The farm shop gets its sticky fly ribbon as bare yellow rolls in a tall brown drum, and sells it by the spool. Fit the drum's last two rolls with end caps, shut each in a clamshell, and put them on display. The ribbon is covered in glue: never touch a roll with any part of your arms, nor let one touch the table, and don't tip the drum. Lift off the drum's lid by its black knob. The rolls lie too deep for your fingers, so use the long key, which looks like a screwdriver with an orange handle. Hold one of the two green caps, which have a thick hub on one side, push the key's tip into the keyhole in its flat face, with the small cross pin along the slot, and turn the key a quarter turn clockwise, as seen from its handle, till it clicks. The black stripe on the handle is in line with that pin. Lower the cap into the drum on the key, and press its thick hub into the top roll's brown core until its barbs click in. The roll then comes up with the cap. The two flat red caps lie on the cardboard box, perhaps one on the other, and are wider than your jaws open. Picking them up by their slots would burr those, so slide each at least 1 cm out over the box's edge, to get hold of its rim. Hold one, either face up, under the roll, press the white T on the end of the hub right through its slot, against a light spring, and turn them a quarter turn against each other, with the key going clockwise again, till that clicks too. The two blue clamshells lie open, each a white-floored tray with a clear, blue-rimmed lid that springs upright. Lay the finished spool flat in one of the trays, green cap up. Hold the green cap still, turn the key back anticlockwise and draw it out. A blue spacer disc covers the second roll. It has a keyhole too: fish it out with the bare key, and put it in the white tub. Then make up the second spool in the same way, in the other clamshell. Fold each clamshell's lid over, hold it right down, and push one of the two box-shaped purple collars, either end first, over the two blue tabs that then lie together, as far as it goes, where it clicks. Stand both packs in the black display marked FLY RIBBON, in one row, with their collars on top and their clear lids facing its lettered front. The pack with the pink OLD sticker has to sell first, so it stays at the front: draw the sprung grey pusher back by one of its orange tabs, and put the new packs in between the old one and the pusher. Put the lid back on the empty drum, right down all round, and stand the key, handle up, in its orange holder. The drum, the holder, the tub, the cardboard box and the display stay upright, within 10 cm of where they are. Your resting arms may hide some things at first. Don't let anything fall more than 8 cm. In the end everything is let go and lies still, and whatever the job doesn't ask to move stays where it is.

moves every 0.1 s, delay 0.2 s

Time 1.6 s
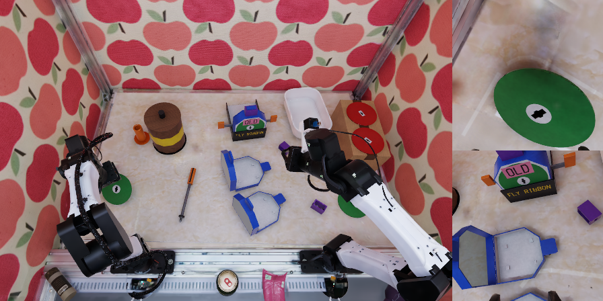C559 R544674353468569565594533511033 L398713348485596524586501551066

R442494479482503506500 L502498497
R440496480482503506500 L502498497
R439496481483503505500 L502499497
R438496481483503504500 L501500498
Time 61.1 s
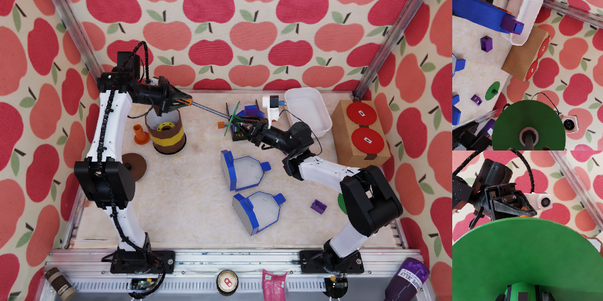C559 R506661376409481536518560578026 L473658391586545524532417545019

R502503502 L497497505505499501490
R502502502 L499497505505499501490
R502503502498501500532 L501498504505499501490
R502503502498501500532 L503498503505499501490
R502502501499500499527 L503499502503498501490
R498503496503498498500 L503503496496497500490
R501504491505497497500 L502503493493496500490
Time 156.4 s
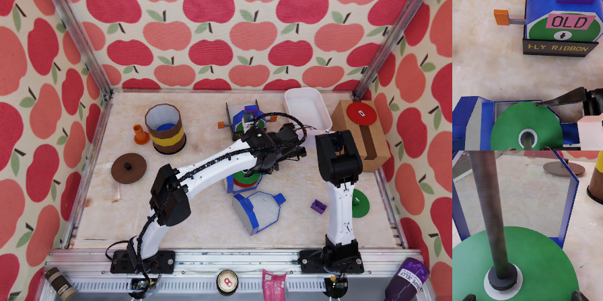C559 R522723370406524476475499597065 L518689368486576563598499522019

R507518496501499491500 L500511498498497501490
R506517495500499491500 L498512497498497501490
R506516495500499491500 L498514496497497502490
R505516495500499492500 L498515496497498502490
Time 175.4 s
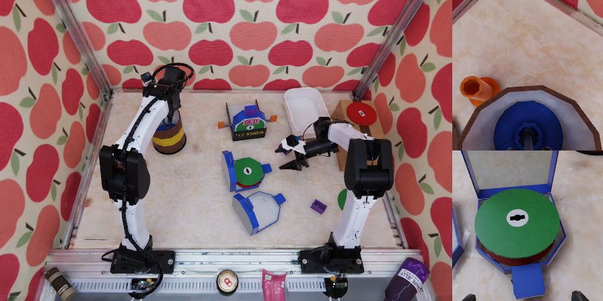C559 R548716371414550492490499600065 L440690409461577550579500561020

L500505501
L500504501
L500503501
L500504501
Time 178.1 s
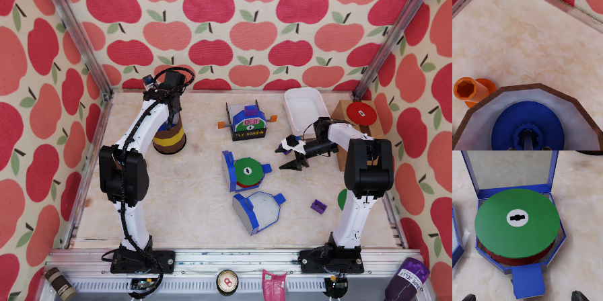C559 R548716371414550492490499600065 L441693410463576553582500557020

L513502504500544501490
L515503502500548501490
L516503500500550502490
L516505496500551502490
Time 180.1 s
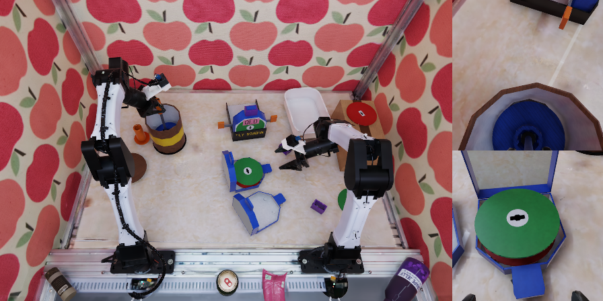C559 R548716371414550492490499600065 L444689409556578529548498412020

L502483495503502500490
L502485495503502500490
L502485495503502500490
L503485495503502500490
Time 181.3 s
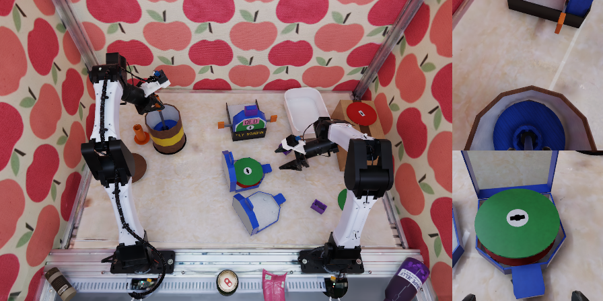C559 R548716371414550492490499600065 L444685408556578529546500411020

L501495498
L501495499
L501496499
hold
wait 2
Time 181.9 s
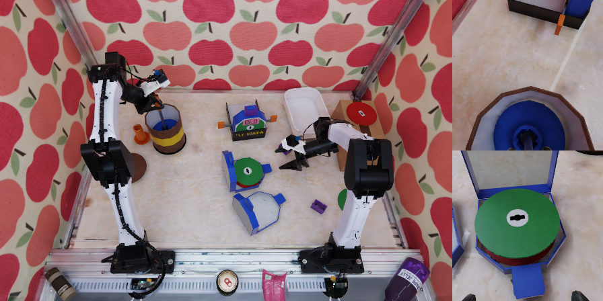C559 R548716371414550492490499600065 L444684408556577530546501411020

R501500496503497496529 L500497501500496500490
R502500492505494492529 L499493502500493500490
R503494486513489484516 L499482502500487499490
R503487482520484479500 L499473502501483499490
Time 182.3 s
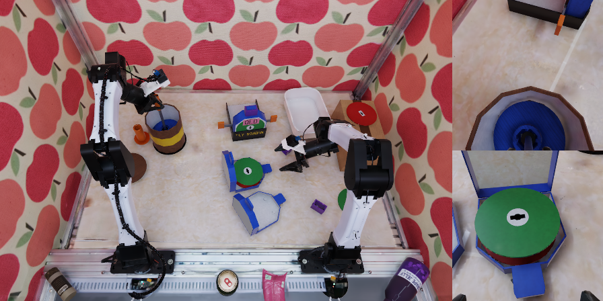C559 R548717371414551492490499599085 L444683408556577530547500412020

R500474476529480473500 L501466498503484499490
R501469472534478469500 L503462494505486499490
R502469468537480467500 L502462489508494500490
R504471470539483467500 L503464486509502500490
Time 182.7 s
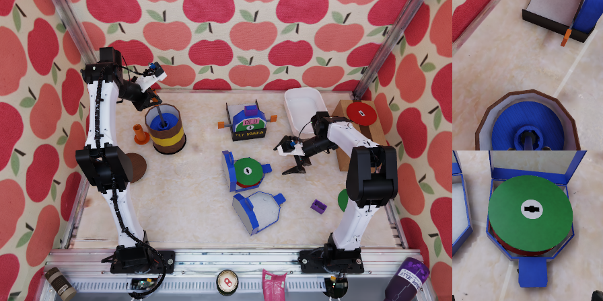C559 R547712366427568492474483595093 L444674407553575539558502418020

R504471475543488469500 L502466487511505501490
R503468482547492472500 L502466487512507500490
R497462494551496476500 L501466486510503499490
R493456504554500480500 L502465484509500497490
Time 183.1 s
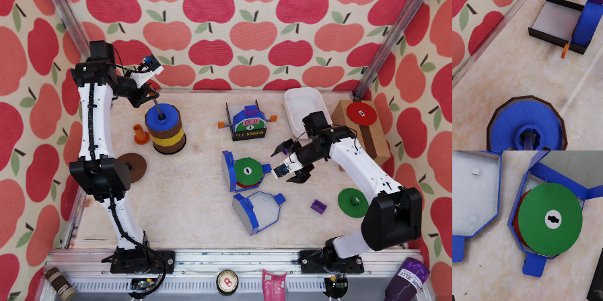C559 R545700353450586509447461575093 L445662402552571547558511419020

R483449517557505485500 L515470483507508494490
R477442525559508490500 L529475485505517491490
R469435529559512501500 L548481485503524486490
R466428530559515511500 L563486484503528481490
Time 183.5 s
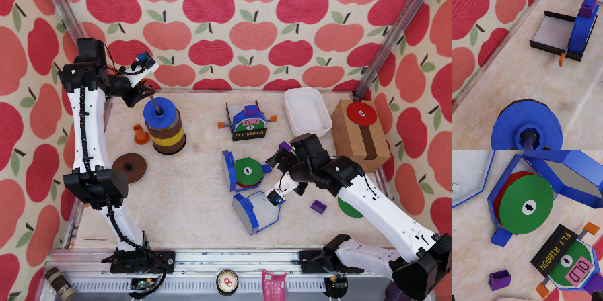C559 R539689346464581546429444543093 L445651396555565552555518419020

R467430526552517518500 L574497479498530477490
R470431522546517523500 L577498476497530475490
R479442518534514523500 L575488473499529475490
R485456514525511519500 L574479470501529475490
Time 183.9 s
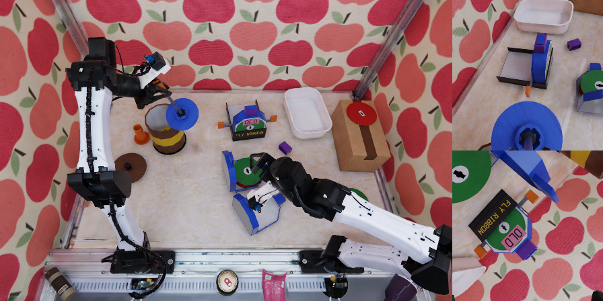C559 R526678348464552578429431514093 L462647389575555536537510408020

R494466511516509515500 L568477472501527476490
R497474507511506511500 L561481474499524478490
R501479505508504509500 L544488482497517484490
R501481503507503509500 L532491488497512488490
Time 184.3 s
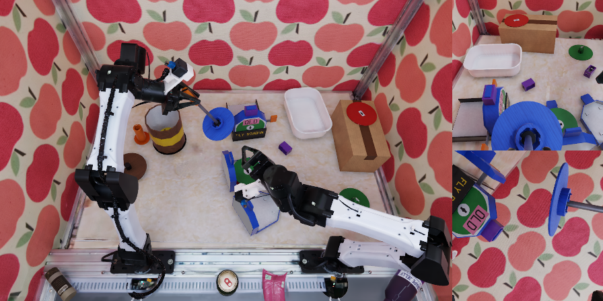C559 R520672351465533588437423504093 L483644379591539512512504401020

R501482503507503508500 L518493494499508492490
R501482503507503508500 L511496497499505494490
R501483503507503508500 L508497499499504495490
R501483503507503508500 L508498499498504496490
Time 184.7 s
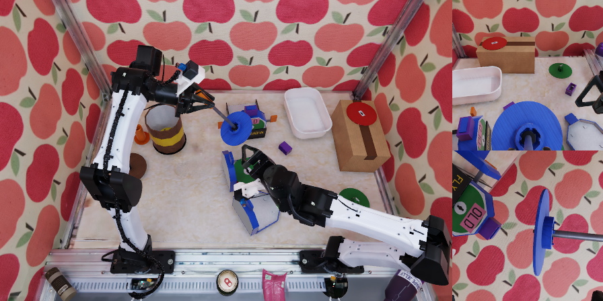C559 R520671352465532588438422504093 L492642376595531502502502400020

R501483502506503508500 L507498499498503496490
R500482502505502507500 L507499499498503496490
R500484501504501506500 L506499500498503497490
R500488501503500505500 L504501500499502498490
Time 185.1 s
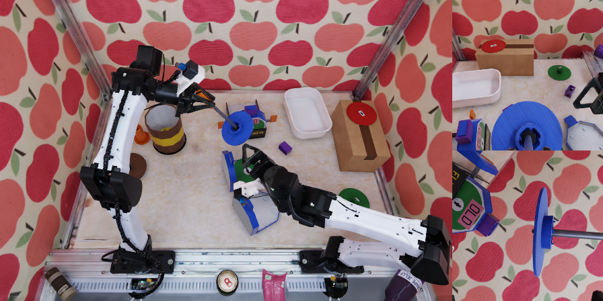C559 R520670352467529590439421503093 L492642375596529501501502400020

R499493500502500503500 L502501501
R499497500 L501503503
L501503503
R499503500 L500504503
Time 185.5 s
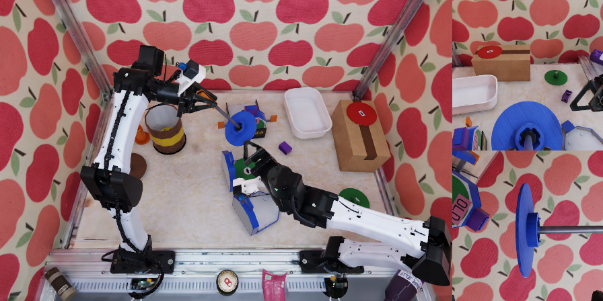C559 R520666352466524591443418500093 L493641374596527499499501400020

R499503500 L500504503
R499503500 L500504503
R499503500 L500504503
R499503500 L500503502
R499503500
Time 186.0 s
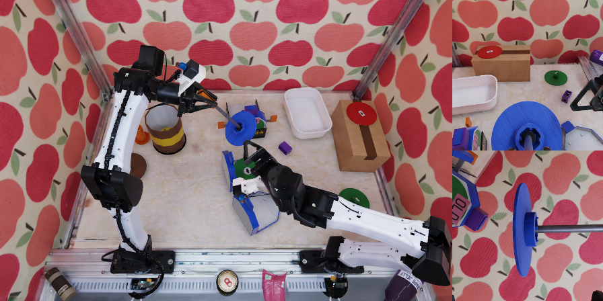C559 R520666352466523591444417500093 L493641375596527499499501400020

R499503500
R499503500
R499503500
R499503500
R500502500
R500502499
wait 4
R497500502500499501500
R495499505
R492500513501498501500
R489500520
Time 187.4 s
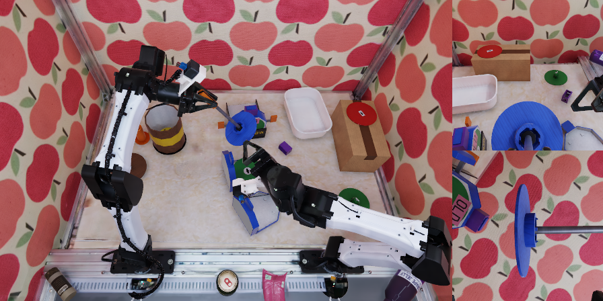C559 R520667352466524591443418500093 L494641375596527499499501400020

R489497525502499503500
R490493525503499504500
R491487522504499505500
R492482517504499507500
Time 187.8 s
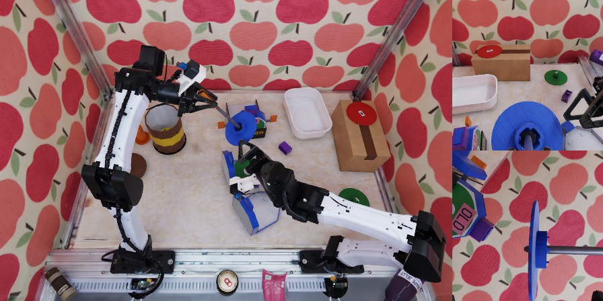C559 R517672357466528590440420502093 L494641375596527499499501400020

R492480515504500507500
R494479515504500507500
R495479516504501506500
R496480516504501506500
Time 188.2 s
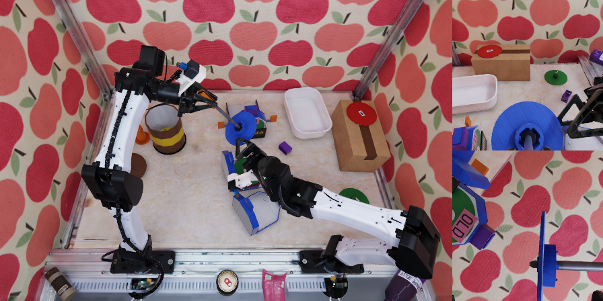C559 R516675361465529589439421502093 L494641375596527499499501400020

R496480512504501506500
R497480511504501506500
R498481512504502505500
R498481511504502505500
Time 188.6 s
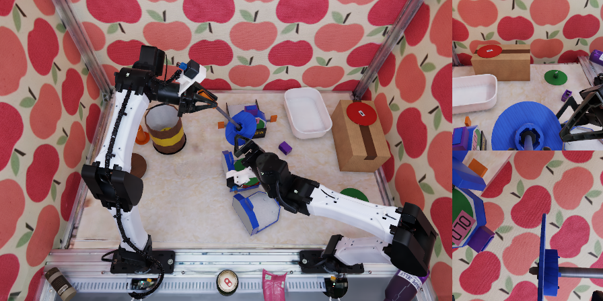C559 R515675363465529589439421502093 L494641375596527499499500400020

R498480510504502505500
R499479508504502506500
R499478508504502506500
R499479508504502506500
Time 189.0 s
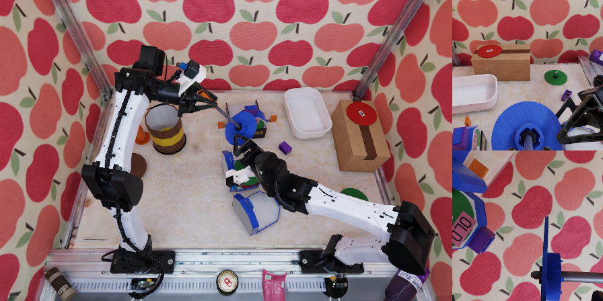C559 R515676364466529589439421502093 L494642375596527499499500400020

R499479508504502506500
R500482507504501505500
R501489504502501503500
R501495502
hold
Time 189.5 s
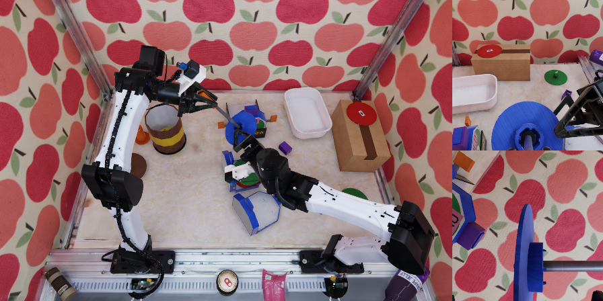C559 R514671366466525590442418501093 L493642375596527499499500400020

hold
hold
hold
hold
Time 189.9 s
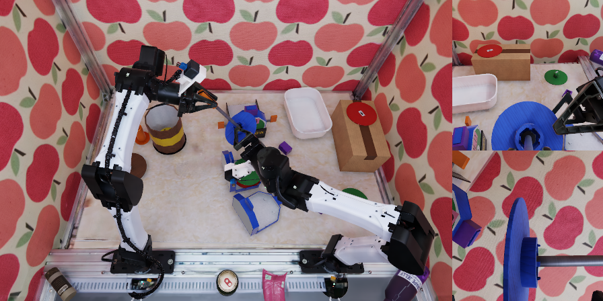C559 R514670366466524591443418500093 L493642375596527499499500400020

hold
hold
hold
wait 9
R500500500501500501460
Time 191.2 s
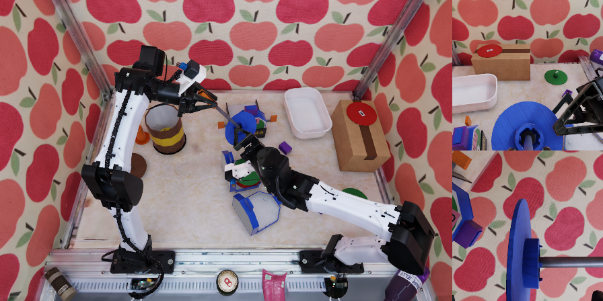C559 R514670366466525591443418501093 L493642375596527499499501400020

R500500500501500501460
R500500500501500501460
R500500500501500501460
R500500500501500501460
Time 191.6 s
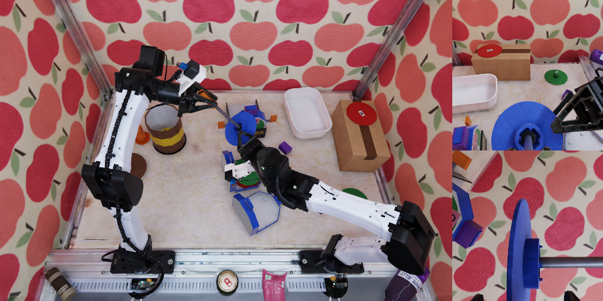C559 R514670366466525591443418501051 L493642375596527499499501400020

R500500500500500500472
R500501500500500500489
hold
hold
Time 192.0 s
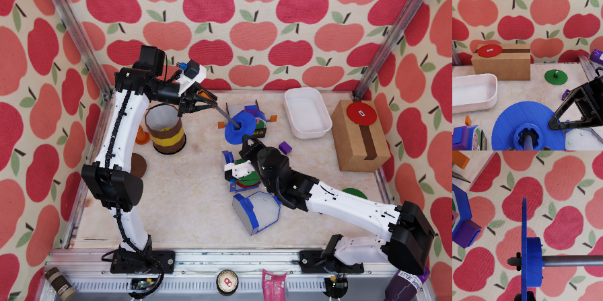C559 R514670366465524591443418500003 L493642375596527499499501400020

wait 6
L500498505497495500490
L500496510495490500490
L499494512489481499490
R499498500 L498490513486473499490
R499498500 L496491514480465499490
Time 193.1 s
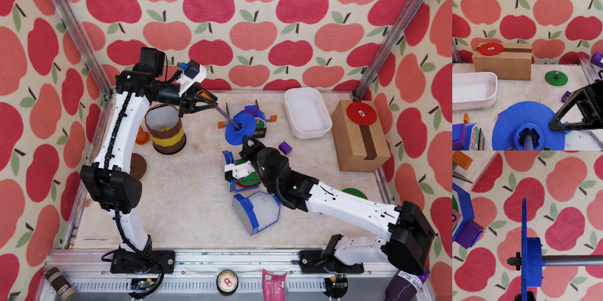C559 R515671366466525591443418501003 L494643376596526501503495400020

R500497501 L496492516475459499490
R501497501 L494496516471456498490
R501497501 L491499515469455498490
R501497501 L490501512470456497490
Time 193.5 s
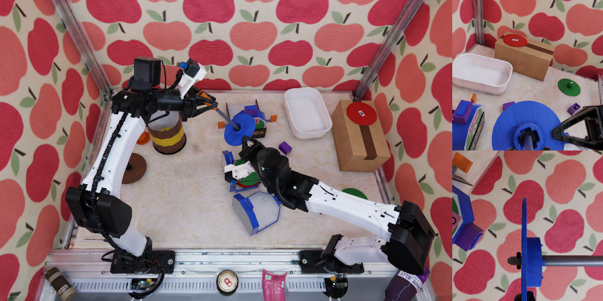C559 R514671366464525590443418500003 L493643376592531524531478408020

R501497501 L488503510471457498490
R501497501 L487503508474460498490
R500497501 L486503506475462498490
R500497501 L485501503476464499490
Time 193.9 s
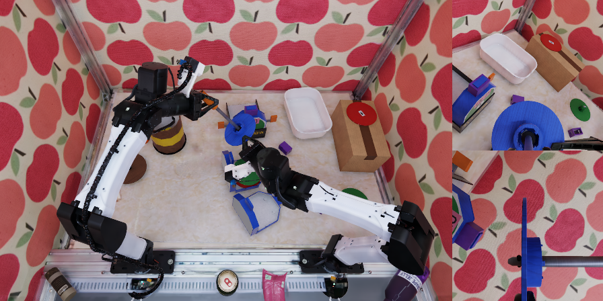C559 R514671366465525590443418500003 L493643378578541547562456434020

R500497500 L485500502477465500490
R501497501 L486499501480470500490
L489502501481473499490
R502502500 L489502500484478499490
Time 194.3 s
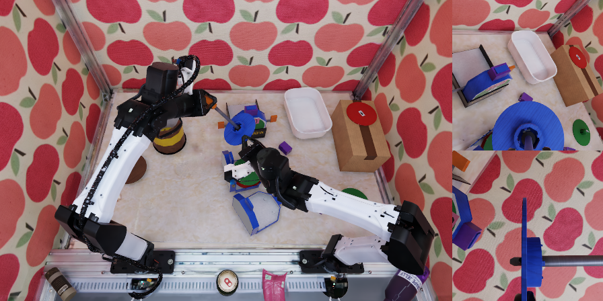C559 R514670366465524590444417500003 L491642378562551560577446466020

R502502500 L490500500486481500490
R502502500 L493496499490486500490
R502502500 L496494499493490500490
R501502500 L498491499500499500490
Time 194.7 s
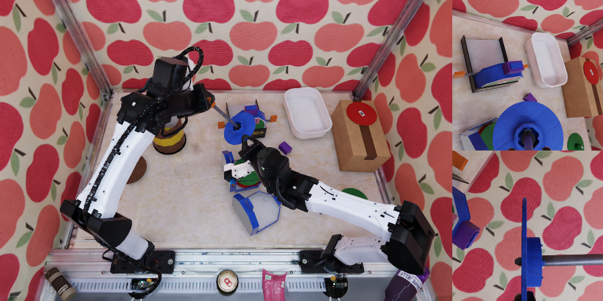C559 R514670366465523591444417500003 L489642379551559563581443489020

L500488500506507500490
L499488500509510500490
R498499499 L498487500510511500490
R498499499 L496487500509508499490
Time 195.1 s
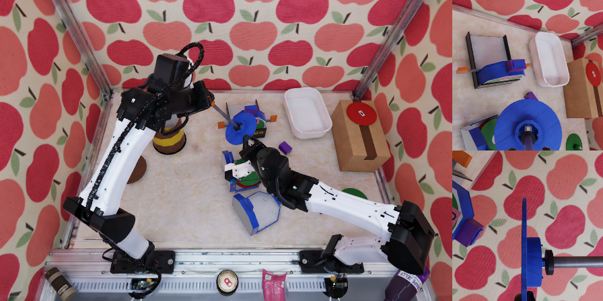C559 R515671366467524591443418501003 L489641379550561562582443491019

R498498500 L495486499508505499490
R498498500 L497487499506503499490
R498498500 L498487500506502499490
R499498500 L499487500505501499490
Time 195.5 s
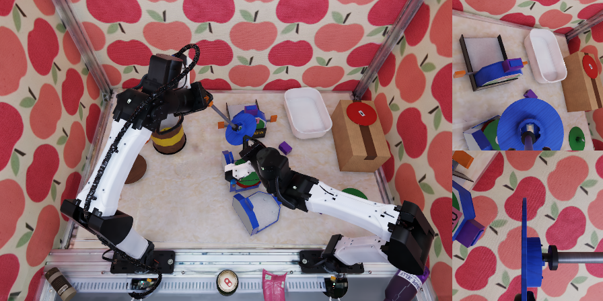C559 R515671366466525591442418501003 L488641379554559560581444483020

R499498500 L498488501505501499490
R499498500 L498488501505500499490
R499498500 L498488501505500498490
L499488500505500498490
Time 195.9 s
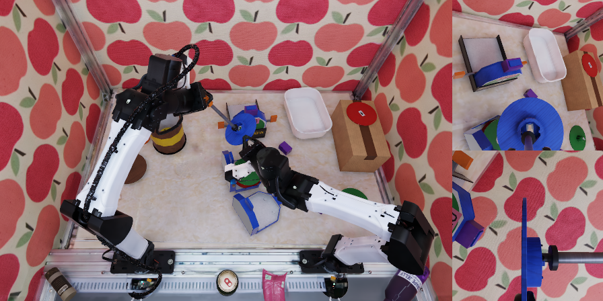C559 R515671366466525591442418501003 L488641378554559560581444482020

L499489501504500498490
L500492502503500499490
L500496504
L500498504
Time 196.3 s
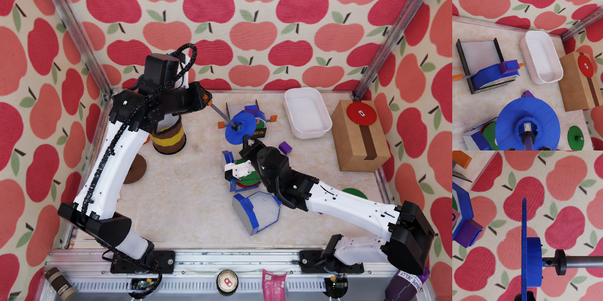C559 R515670366466525591443418501003 L488638378556557561580443480020

L500498504
L500499503
L500499503
L500501503
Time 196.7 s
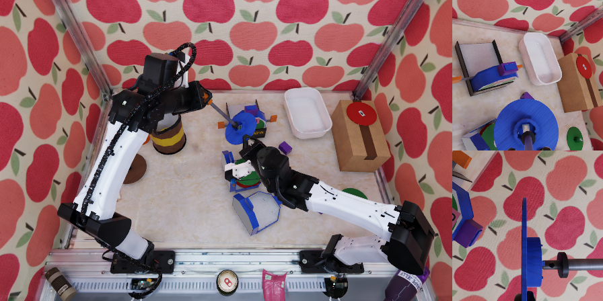C559 R515670366466525591443418501003 L488637378556556561580443479020

L500502503
L500504503
L500505503
L499504502
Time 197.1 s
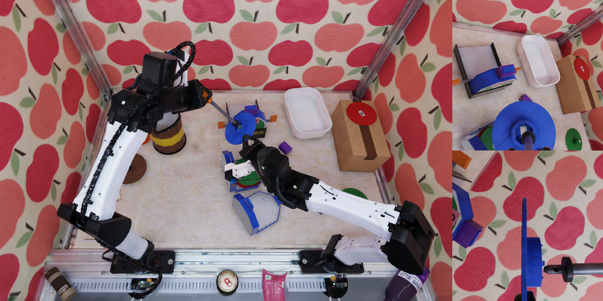C559 R515670366466524591443418501003 L488636378556555562579443478020

L499502500
hold
hold
hold
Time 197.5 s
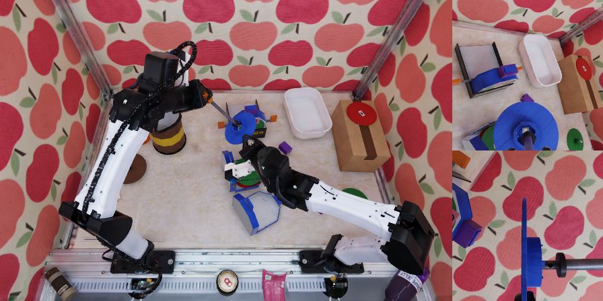C559 R515670367466524591443418500003 L488637379556555562580443479020

hold
L497499496498501501490
L494498494497502501490
R501502500 L487489493497502501490
R501502500 L484483494497502501490
